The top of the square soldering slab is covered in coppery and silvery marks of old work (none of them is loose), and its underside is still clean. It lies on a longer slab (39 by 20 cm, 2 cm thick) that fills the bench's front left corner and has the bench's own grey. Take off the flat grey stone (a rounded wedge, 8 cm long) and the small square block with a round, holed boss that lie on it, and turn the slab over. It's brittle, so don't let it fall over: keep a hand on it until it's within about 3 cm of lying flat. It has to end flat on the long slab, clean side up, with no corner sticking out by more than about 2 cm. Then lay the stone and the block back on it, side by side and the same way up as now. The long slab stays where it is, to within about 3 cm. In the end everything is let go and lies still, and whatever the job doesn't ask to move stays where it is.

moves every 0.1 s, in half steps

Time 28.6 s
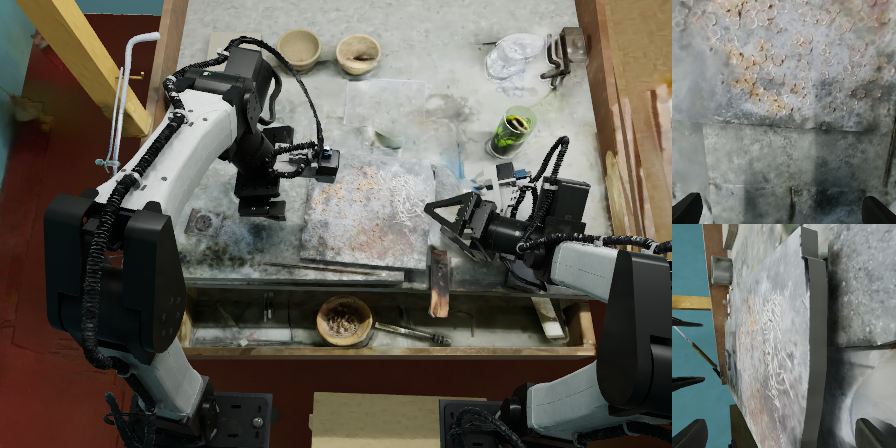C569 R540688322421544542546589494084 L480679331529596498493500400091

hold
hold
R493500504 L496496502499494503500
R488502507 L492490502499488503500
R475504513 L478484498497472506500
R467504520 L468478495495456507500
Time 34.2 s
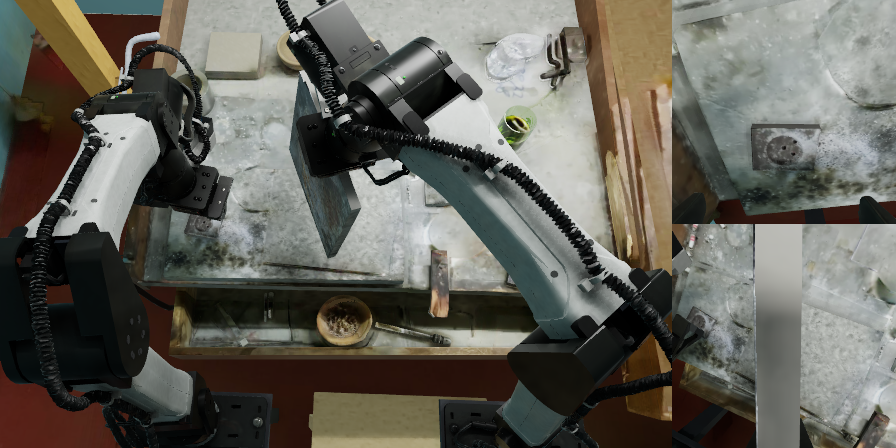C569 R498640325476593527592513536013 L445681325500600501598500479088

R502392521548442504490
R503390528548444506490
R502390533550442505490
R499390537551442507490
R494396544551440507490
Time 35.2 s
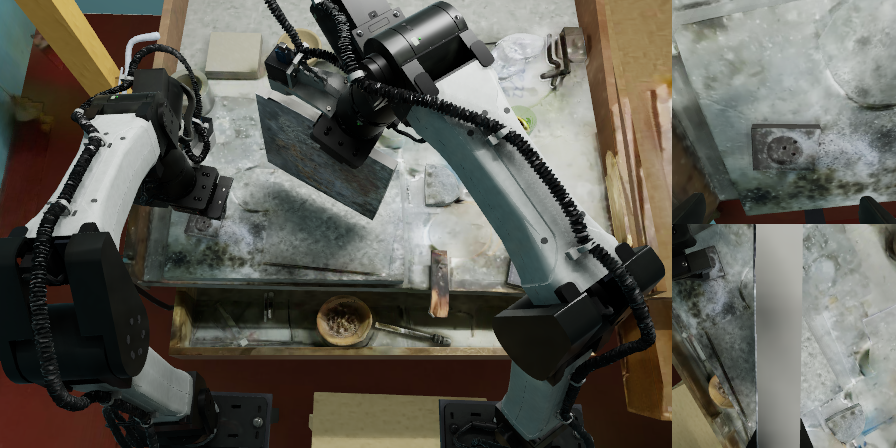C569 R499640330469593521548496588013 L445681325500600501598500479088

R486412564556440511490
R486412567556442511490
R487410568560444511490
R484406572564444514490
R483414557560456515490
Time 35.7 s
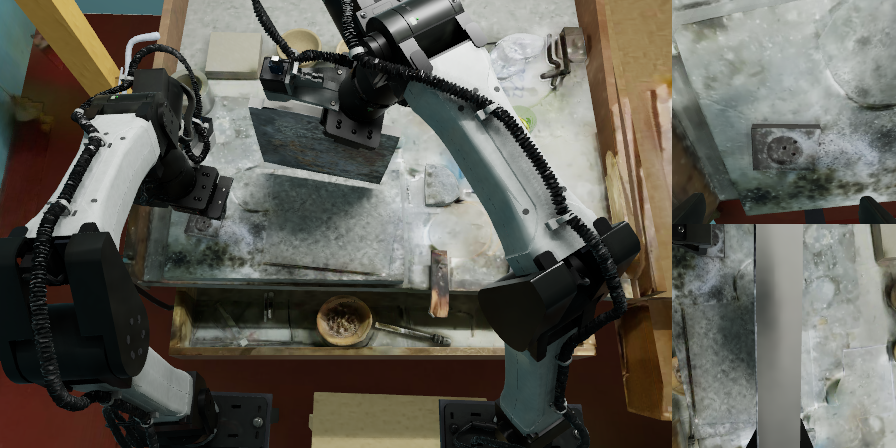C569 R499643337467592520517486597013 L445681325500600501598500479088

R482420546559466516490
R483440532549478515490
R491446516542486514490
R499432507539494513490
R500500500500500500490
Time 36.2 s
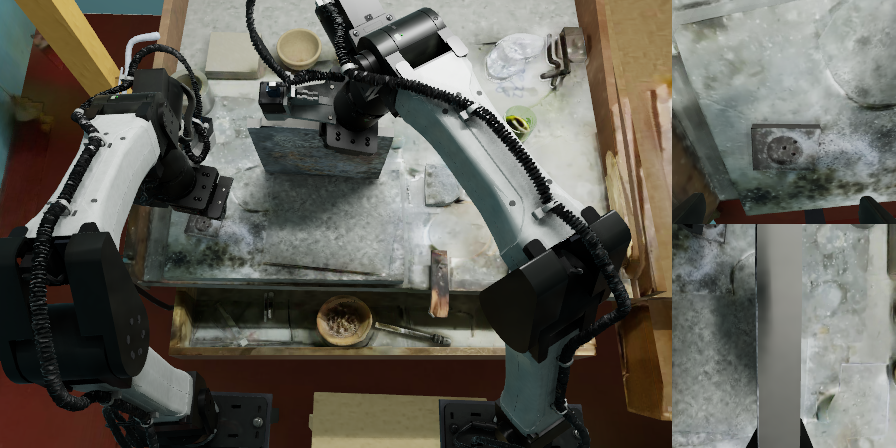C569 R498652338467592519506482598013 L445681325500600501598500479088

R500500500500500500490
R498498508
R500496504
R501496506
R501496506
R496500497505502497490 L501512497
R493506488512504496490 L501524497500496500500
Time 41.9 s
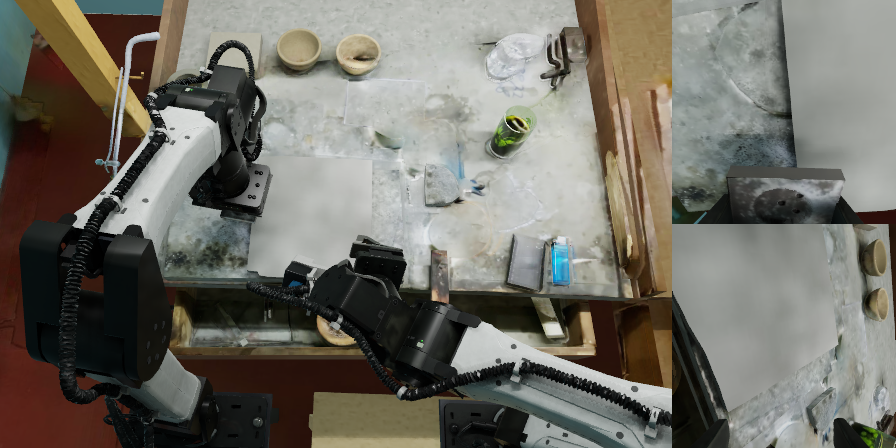C569 R509672302485570570527434570060 L464680324498600498598501481055

R567468553474552514500 L531466504504498495490
R564474552474552514505 L533470503504498495490
R564478552473552512500 L532476501
R565482549473550512505 L530480502
R565482549474550514500 L531482504
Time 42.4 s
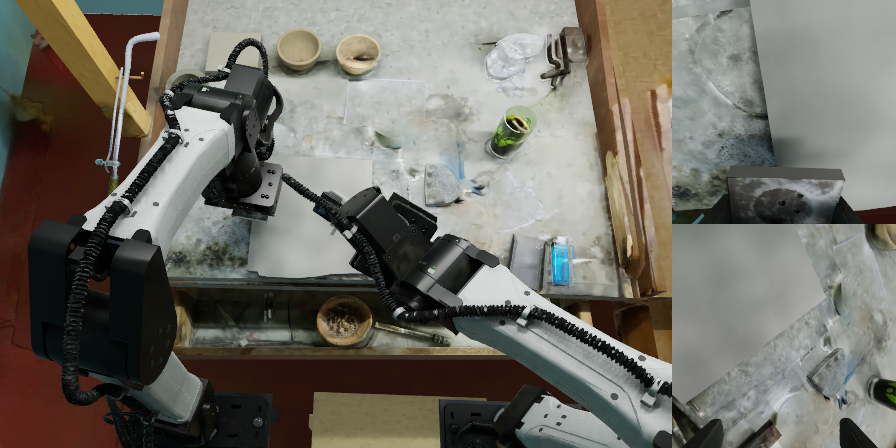C569 R519670313499581559554451568067 L468679324498600499598501482055

R564484548475550513505 L532484505
R561486547475550513500 L533486507
R561490547473550512505 L533490507
R563492546473550512500 L532490510
R563496546473550512505 L533492512504500495490
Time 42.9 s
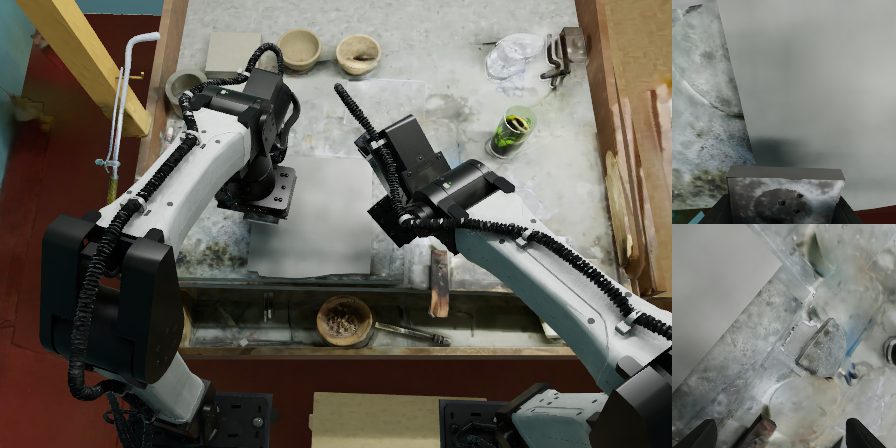C569 R529671324506590542577469555074 L472681323498600498598502482055

R563500541472550511500 L533494514504500495490
R562506540472550511506 L534496516506500494490
R561510538472550511500 L532498517506500494490
R561514533472550511505 L529500516506500494490
R557518531470550512500 L526504515506500494490
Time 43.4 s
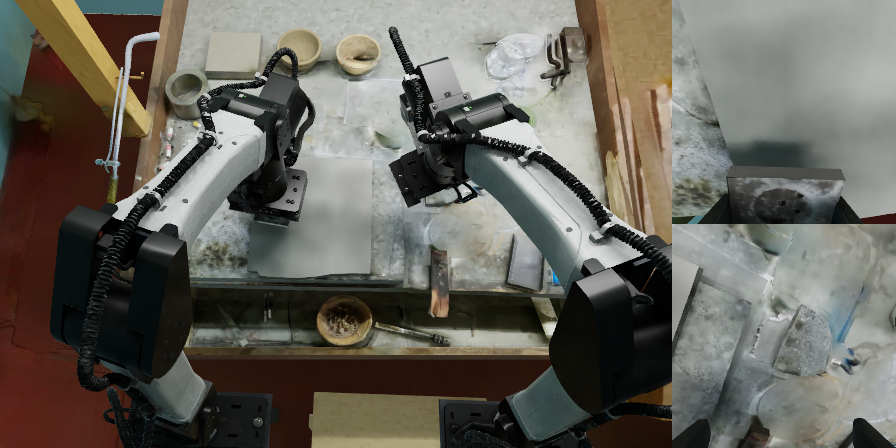C569 R538675335507597524593485533081 L476683323498600498598502481055

R553524526472548511505 L523506513506500494490
R546526518472546508500 L519508510504500495490
R538520507476536506500 L515508508
R530514502480532504500 L513506502
R527510499481528503500 L510502502
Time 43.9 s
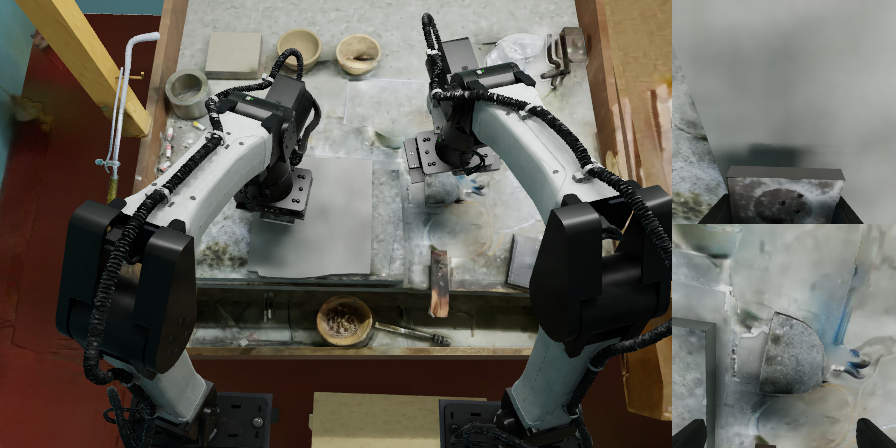C569 R543682340503600509599496513085 L478685325498600500598501482055

R527508499485526501500 L510498502
R527510499484522500500 L510498502
R528506497486520499500 L510498502
R523500497489516497500 L510498502
R524500494489516497500 L509498500
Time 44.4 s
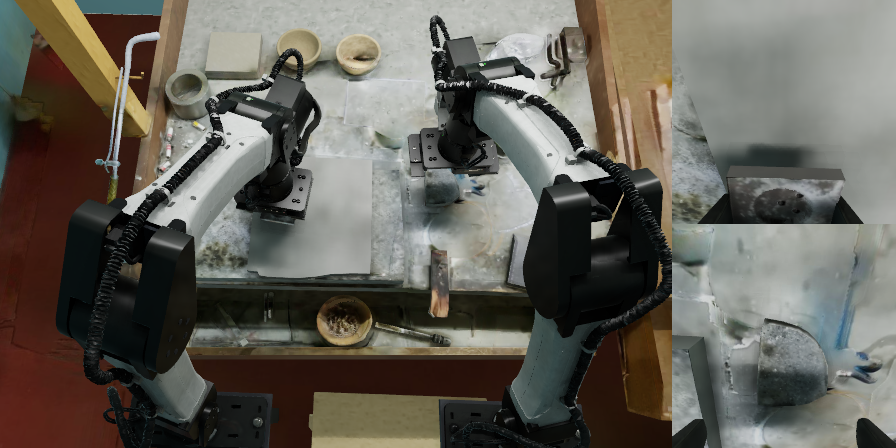C569 R544686341500600503600500503085 L478685325499600500598501482055

R524502494489516497500 L509498500
R525504496487516498500 L509498500
R525500496489514497500 L507498501
R522494495491510496500 L507498501
R521488493494508494500 L507498501
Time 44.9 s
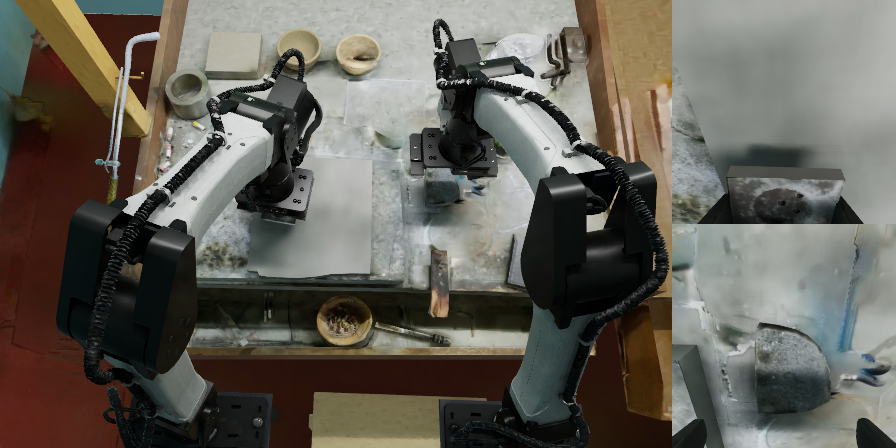C569 R544689341498600500600502498085 L478685325499600500598501482055

R521486493494506494500 L504498500
R521488493494506492500 L504498500
R521488493494504492500 L504498500
R521486493494504494500 L504498500
R521488493494504494500 L504498500
R521488493494504492500 L504498500
R523488492494504492500 L503498501
R523488492494504492500 L503498501
R523488492494504492500
R523488492494504492500
R525500491494504492500 L503504501
R529512491494504492500 L503512501
R533534489494504492500 L503526501
R534554487494504492500 L502540499
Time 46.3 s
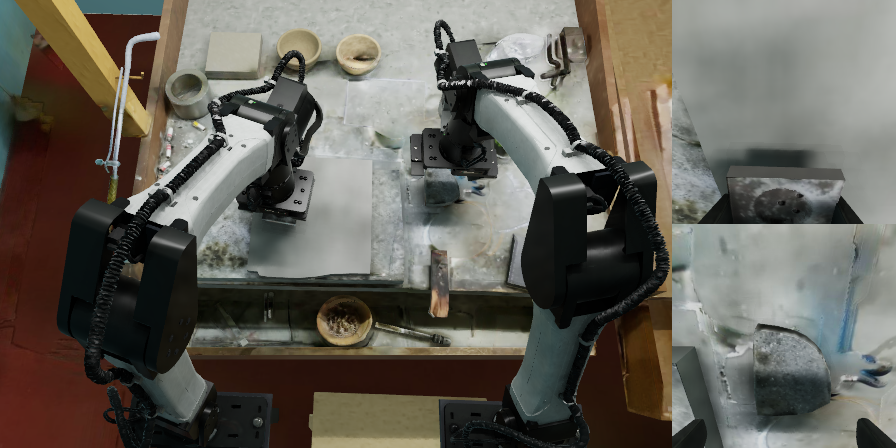C569 R545690341498600500600502497085 L478687325499600501598501482055

R532564488494504492500 L502546499
R527560495496502493500 L503544501
R523548501499502494500 L505528504501500497529
R524540503501502493500 L506516506503500496529
R523528501499502494460 L507504501500500496522
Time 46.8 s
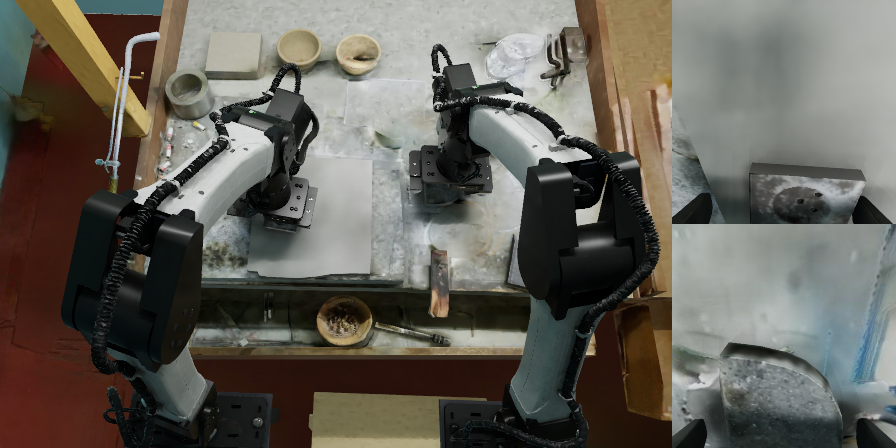C569 R546700340498600498600502496076 L476691325495600500598505483081

R524518498499502494460 L522500499500502491500
R522512495497502495472 L520470503500500491500
R520512494495502496481 L516442509500500491500
R520512494496502493481 L515430515502498492500
R520512494494502494481 L494428531500494496500
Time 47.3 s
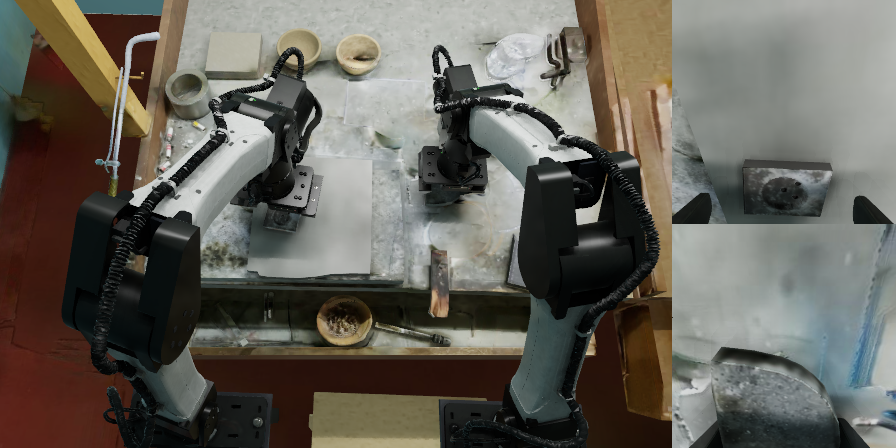C569 R546701340499600499600501496060 L479686328499600503599501483081

R520512494495502496490 L472436537495488498500
R520512494495502496490 L461440546493486499500
R520504494496502493490 L447466553489482501505
R519496492497500495490 L445486550488484502505
R517490493495500496490 L447496553488486502500
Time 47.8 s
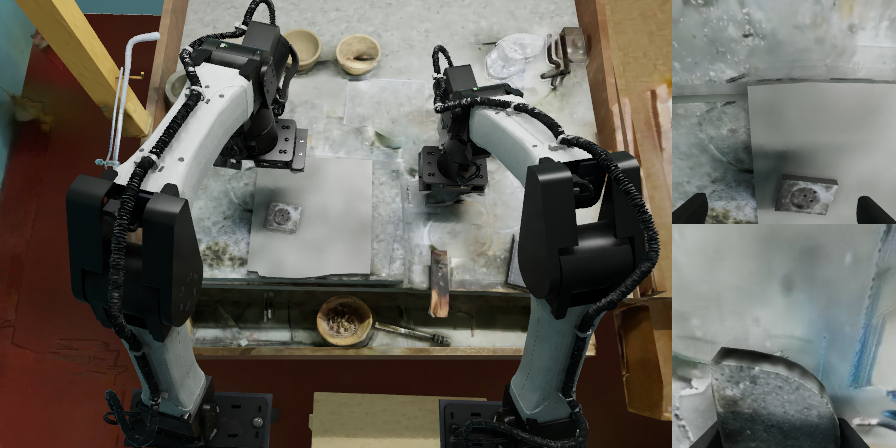C569 R546701340499600499600501496060 L472678342500600505600500494085

R517488493494500494490 L460498535489490501500
R509462491497500495490 L461506537491492500500
R500436491 L460518540491490500500
R496410488497500495490 L453528557493488499500
R497412490 L462524539493490499500
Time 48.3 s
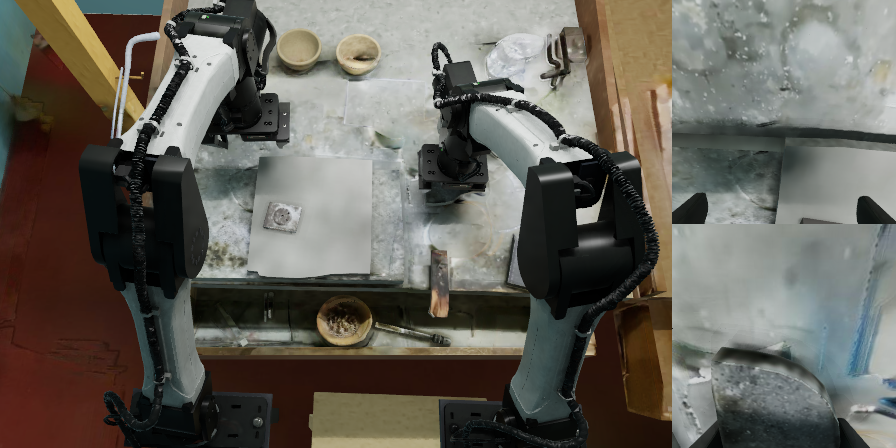C569 R545698340499600497600501496060 L466681354500600503600500503085

R481402485 L468532524493492499500
R471394475 L477538517494492501500
R458384472 L477550526496490500500
R472396477502502495490 L479544525497490499500
R466408470502502495490 L480538522502492499500
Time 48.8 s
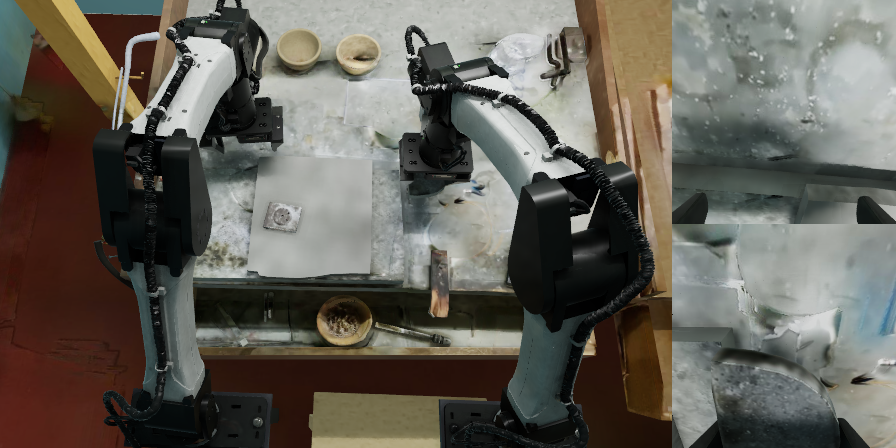C569 R536687338498600497600501498060 L462690356499600498600501507085

R460420463501504493490 L485530519504494500500
R444422459501504493490 L490534515504494500500
R459426470503504494490 L489536506
R458432472504504495490 L488536499
R459442470504506495490 L488530499
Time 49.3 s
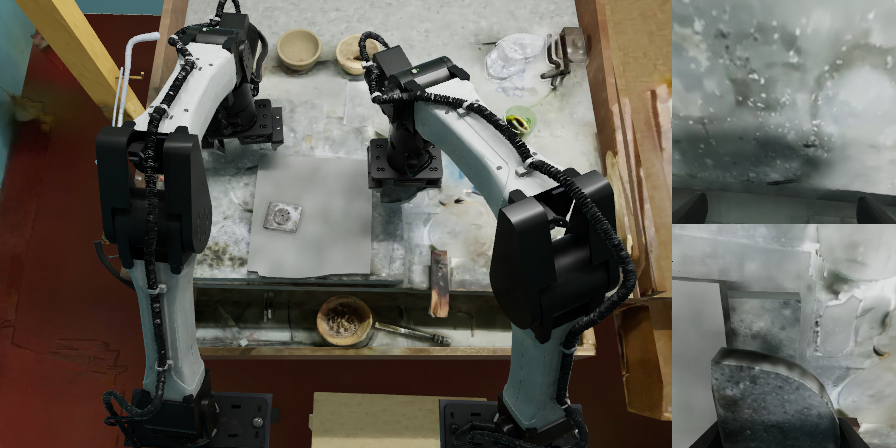C569 R524683333499600495600501500060 L462694359499600501600501508085

R445448466504506495490 L490528498
R454450470504504495490 L490524498
R455462474504506495490 L489522497
R465472480504508495490 L489518497
R467480481503508494490 L488516495
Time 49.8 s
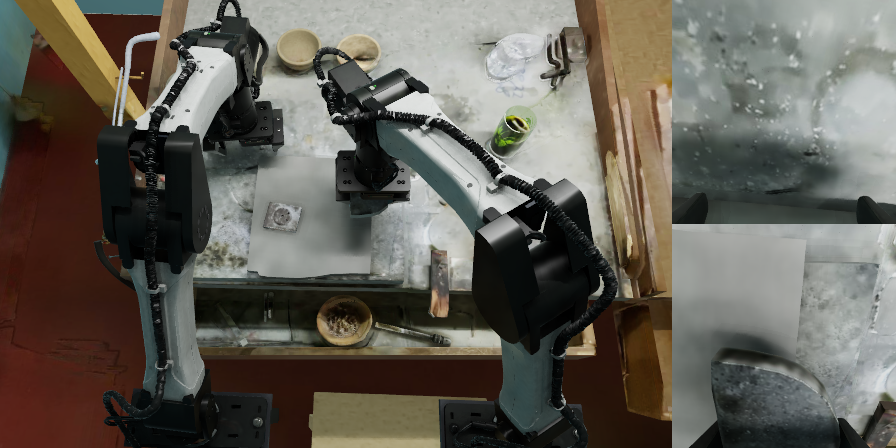C569 R512682327499600496600501500060 L462696359499600502600501508085

R466484484503504494490 L489516497
R474488489505504493490 L488516495
R488488499506506494490 L488516495
R496494505503506494490 L488516495
R499500507503506494490 L488514495
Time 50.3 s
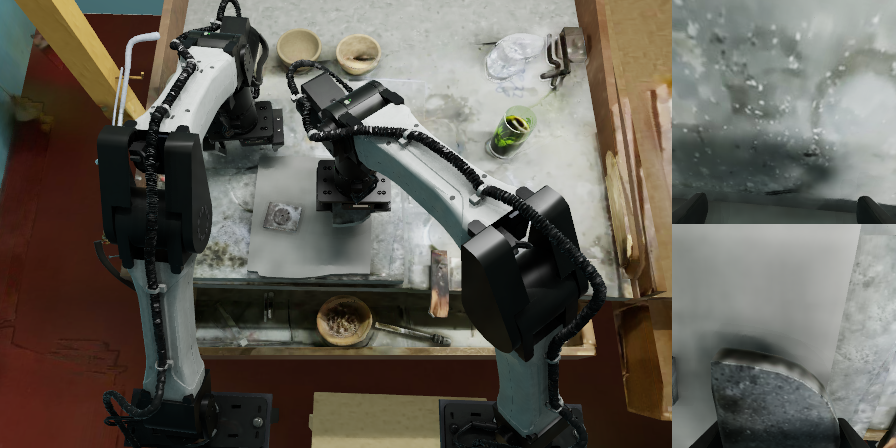C569 R505682324499600496600501499060 L462696359499600502600500508085

R498504505503504494490 L488514495
R495504503503502494490 L488514495
R495504503503502494490 L488516495
R497506499502502492490 L488514495
R500508500502502492490 L488514495
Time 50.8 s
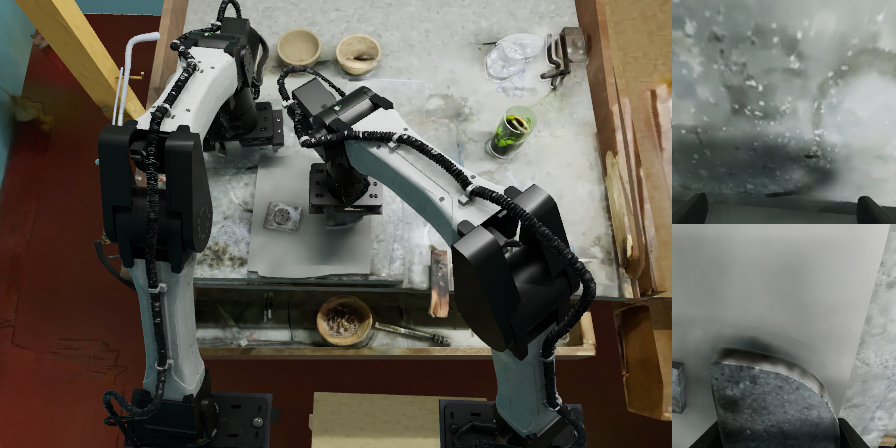C569 R502684323498600497600502499060 L462696359499600501600501508085

R505504502502502492490 L489510497
R510500502502502492490 L489510497
R514500501500502491490 L491510496
R516500500500502491490 L491510496
R516500500500502491490 L491510496
R516498500500502491490 L491510496
R516498500500502491490 L491510496
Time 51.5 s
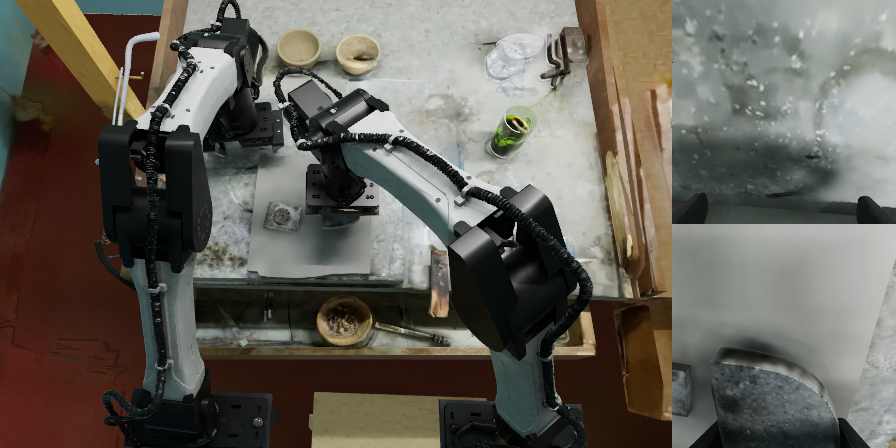C569 R501684324498600498600502499060 L462696359499600501600501509085

R516498500500502491490 L491508496
R516498500500502491490 L492506498
R516498500500502491490 L496502500
R515498499500502491490
R513496500501502493490
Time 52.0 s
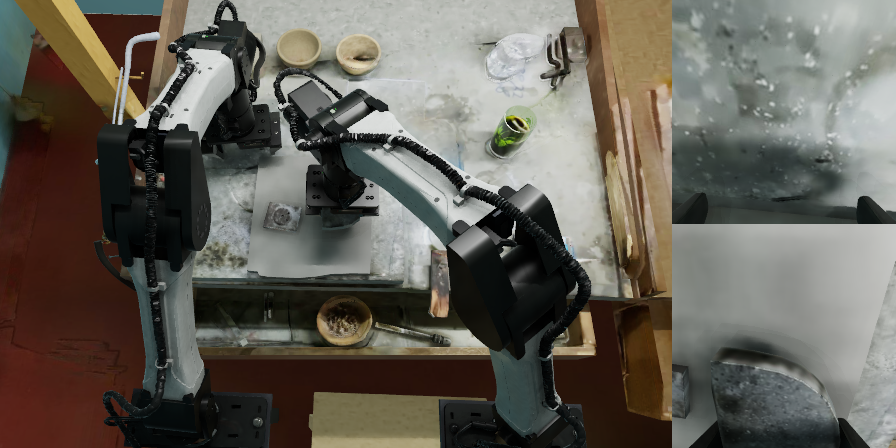C569 R502685323498600497600502499060 L461698358499600500600501510085

R513496500501502493490
R512496501501500493490
R512494501501500493490 L501500493
R512496501501500493490 L500500487
R512494501501500493490 L499500469497502499500
R513494502502500495490 L500490457497502499500
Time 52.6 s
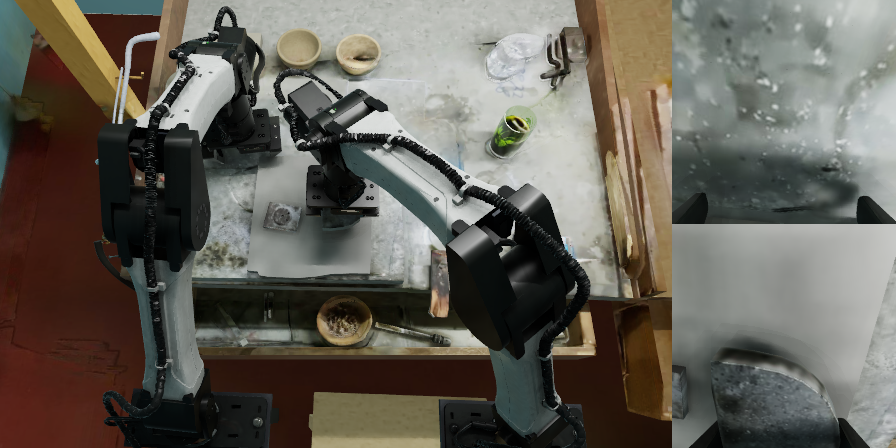C569 R502685323498600497600502498060 L460700357500600501599500511085

R512494501502500495490 L502486436488506499500
R513494502502500495490 L502486415476508502500
R512494501502500495490 L501488395465510503500
R512494501502500495490 L500490377456512503500
R513498502502500495490 L498490360452512503500
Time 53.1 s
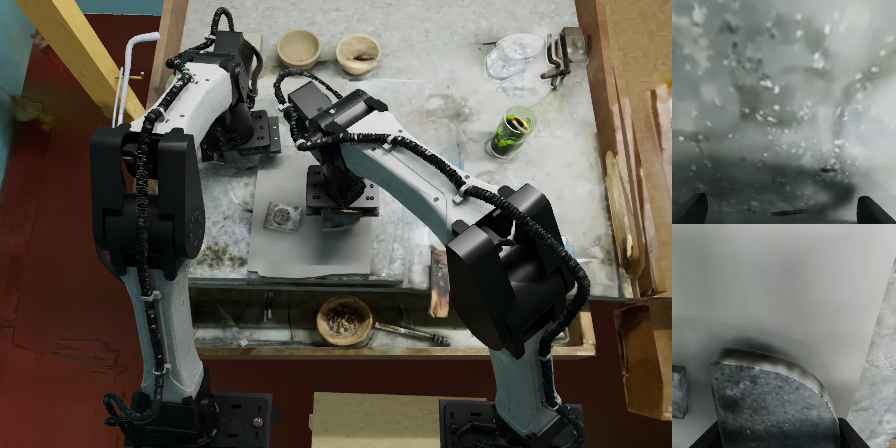C569 R502685323498600497600502498060 L460700358501600507599499512085

R513502502502500495490 L497490345446514504500
R513502502502500495490 L497490345444514505500
R513502502502500495490 L500490351443516503500
R512516501502500495490 L502492359443516503500
R512530501502500495490 L503492360445516502500
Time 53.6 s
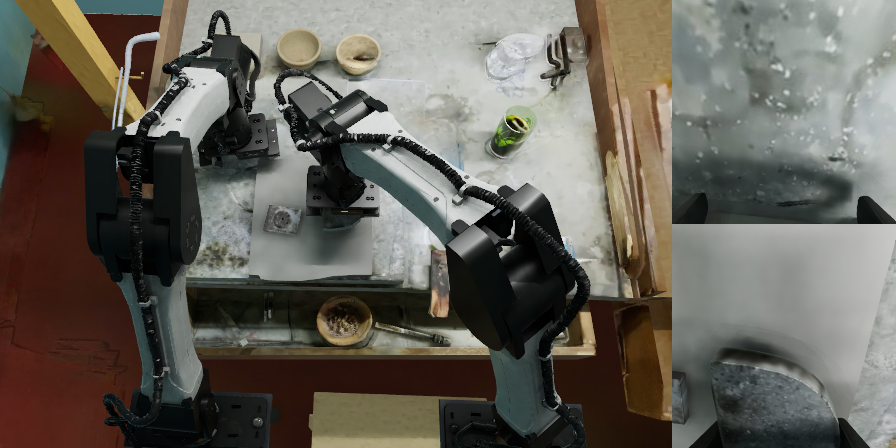C569 R502686323499600496600501498060 L460699356500600507599499514086

R510540502 L502490390454514504500
R507544505 L502488422463512504500
R503532510505500497529 L503480451472510503500
R503522510505500497529 L503474480481508503500
R503510510506500499522 L503476489488508502500
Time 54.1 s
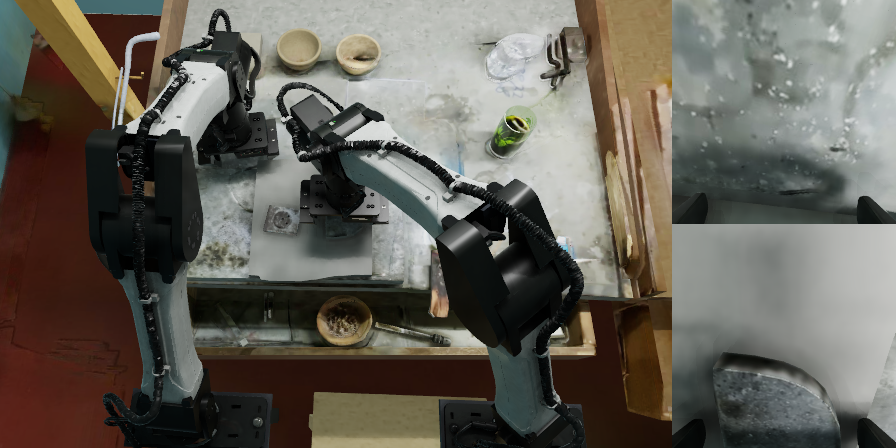C569 R503691323500600496600500498086 L460698355500600502599500514086

R504504507 L505454502494510501500
R506500503 L505430513498510501500
R506500503 L507434512500510500500
R506464503 L502412492503514501500
R506430503505500497500 L498396462503516501500
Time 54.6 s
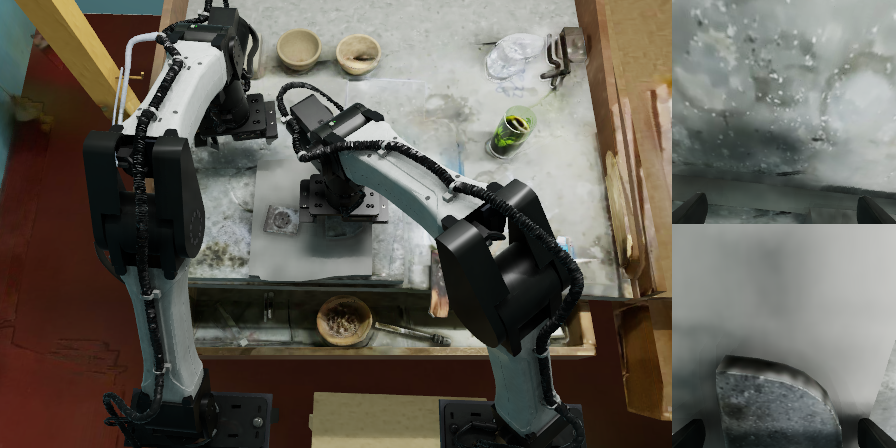C569 R502691323500600496600500498087 L460690358500600503599500512086

R512384505514500497500 L488366439508520502500
R515348503523500497500 L478332428519522501500
R519370497521500498500 L480358441519518501500
R535358488529500498500 L473372433517518502500
R551354484530500497500 L469388421513518502500
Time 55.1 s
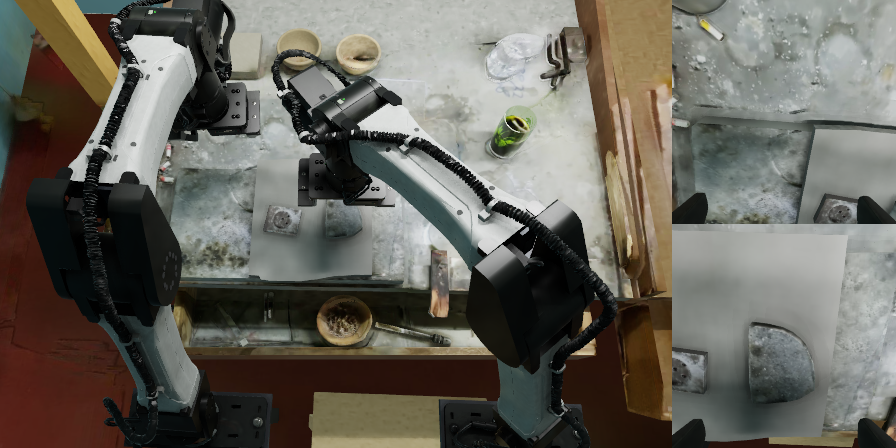C569 R504672324499600506600501499087 L457668349500599512600499505086

R552370483529502496500 L475412423506518503500
R547392486525500496500 L481418442508514502500
R536422492518500495500 L490438460508514502500
R530442493513500495500 L494458467504512503500
R525446496512500498500 L493464470504510503500
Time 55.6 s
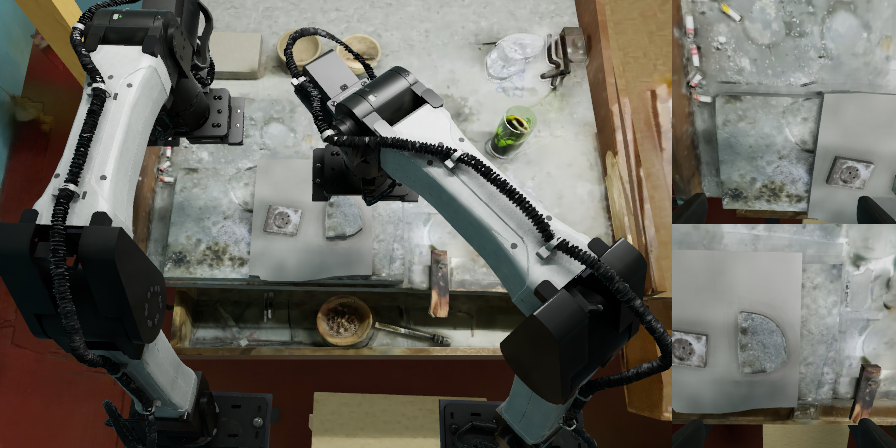C569 R509660322501599515600499498087 L454660343500599514600500500086

R521442498515500499500 L494462472505508502500
R521438500516500500500 L495458473507508501500
R521436500517498502500 L495456473507508501500
R521436500517498502500 L495458473507508501500
R521440500517498502500 L498460474505508502500
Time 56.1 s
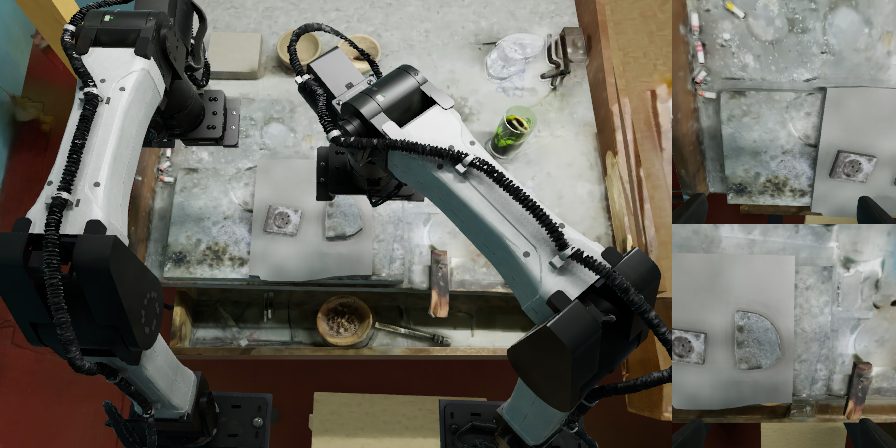C569 R511657321502598517600498498087 L452658341500599515600500499086

R517446502514500501500 L498464476505508502500
R515452503514500501500 L499466478505508502500
R515456503512498501500 L499466480507508501500
R514458504512498501500 L500466482507506501500
R513458502512498501500 L500466482507506501500
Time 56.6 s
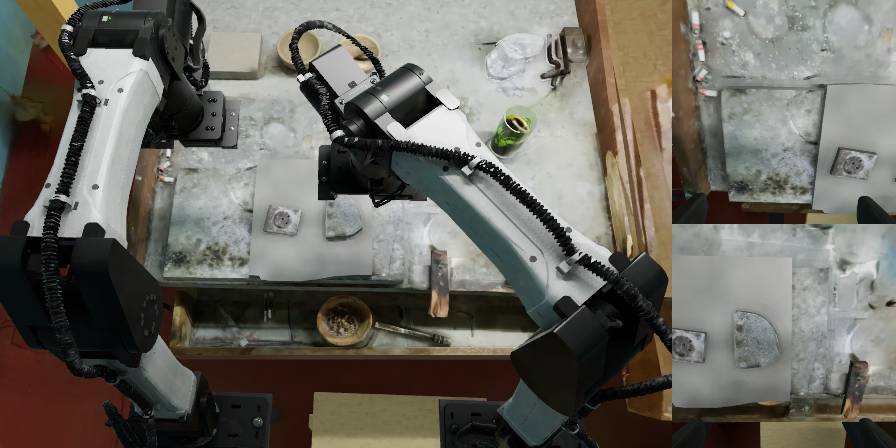C569 R511656321502598518600498498087 L452658340500599515600500499086

R513458502513498502500 L500468482507506501500
R514460504513500502500 L500468482507506501500
R514460504513498502500 L500468482507506501500
R513460502513498502500 L500466484507506501500
R511460503513498502500 L500466484507506501500
R511460503513498502500 L500470484505506502500
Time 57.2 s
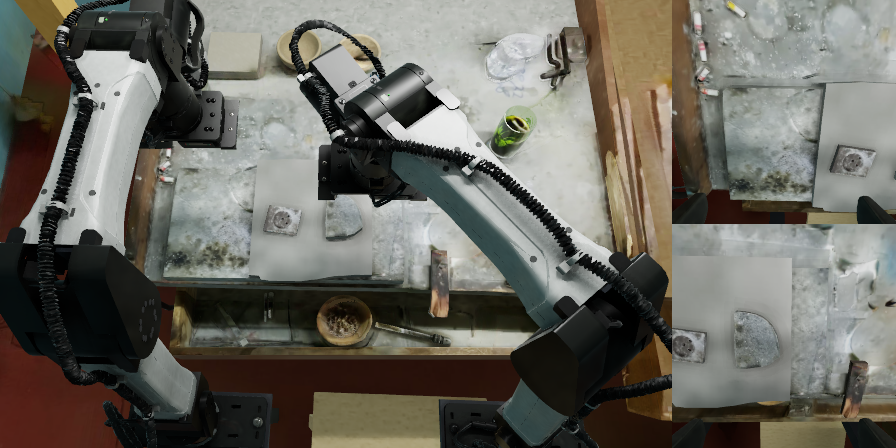C569 R511656321502598518600498498087 L452657340500599516600500498086

R514460504513498502500 L500478487504506500500
R514460504513498502500 L501480488
R511460503513498502500 L501480488
R511460503513498502500 L501480488
R511460503513498502500 L501480488
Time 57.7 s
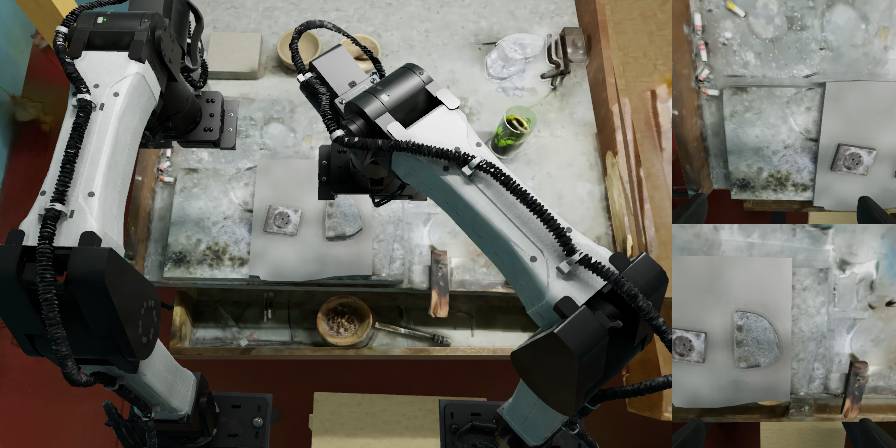C569 R511656321502598518600498498087 L452656340500599516600500497086

R514460504513498502500 L501480488
R514460504513498502500 L502482490
R514460504513498502500 L502490495
R511460503513498502500
R511460503513498502500
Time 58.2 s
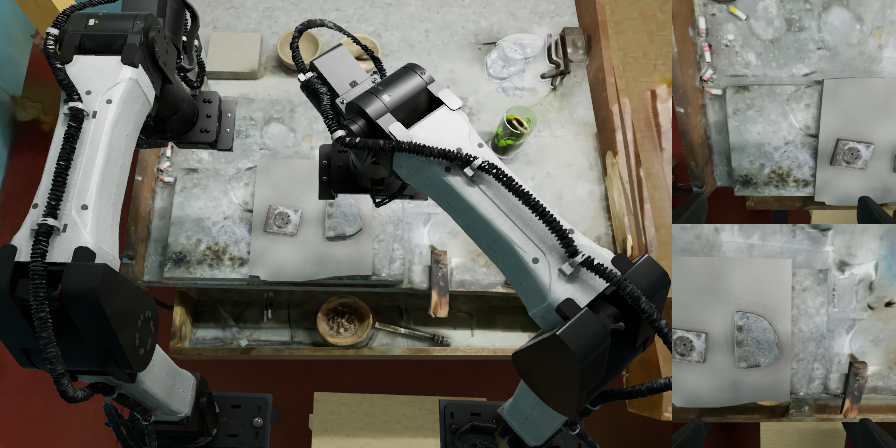C569 R511655321502598519600499498087 L452654338500598518600500496086

R510464502510498502500
R508470502509498500500
R508474502507498501500
R507474505507498501500
R509474504507498501500
R506474503507498501500
R506474503507498501500
R506474503507498501500
R506474503507498501500
R506476503507498501500
R506476503507498501500
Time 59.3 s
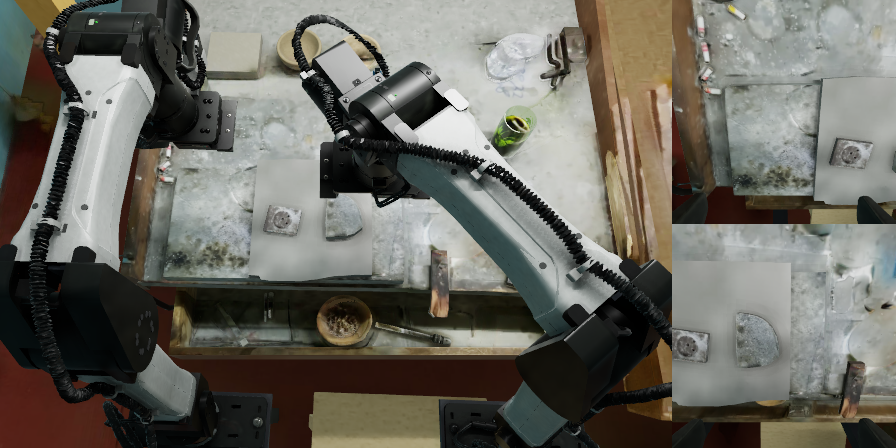C569 R512653321501598520600499498087 L452654338501598518600500496086

R505478502507498501500
R505478502507498501500
R505480502507498501500
R505480502507498501500
R505482502
R505482502
R505482502
R505484502
R505484502
R506484503
R506484503
R505484502
R505484502
R505484502
R505484502
R505484502
R505484502
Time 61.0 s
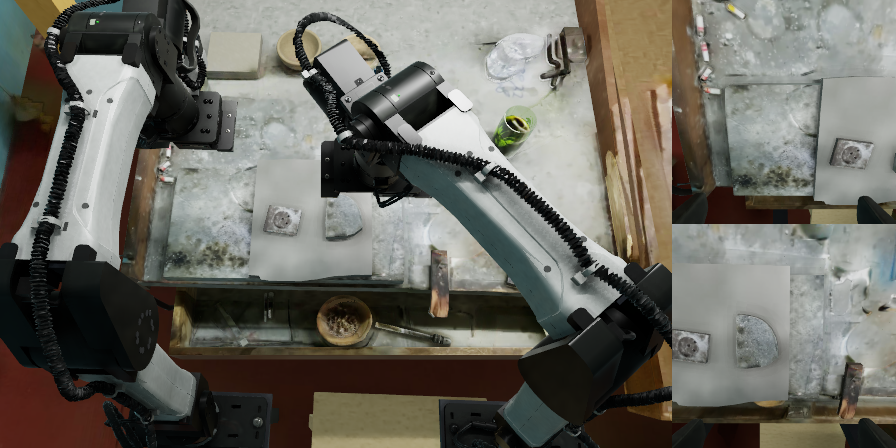C569 R512652321501598522600499498087 L452654338501598518600500496086

R504486503
R503492501
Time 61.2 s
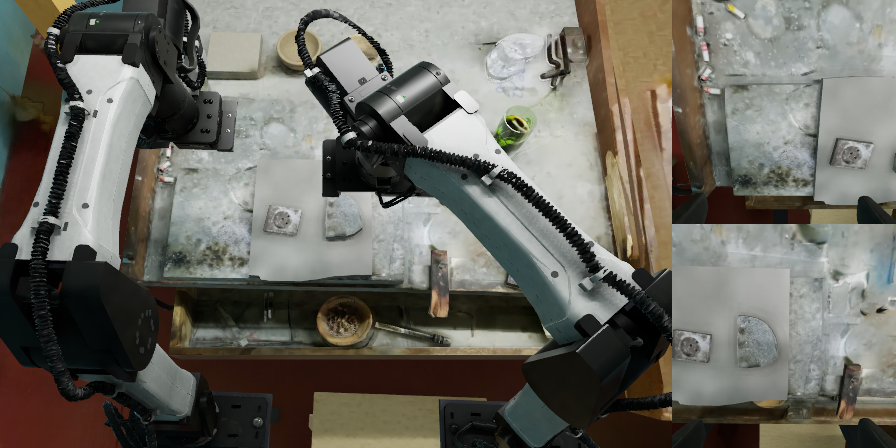C569 R512651321501597523600499498087 L452654338501598518600500496086

done
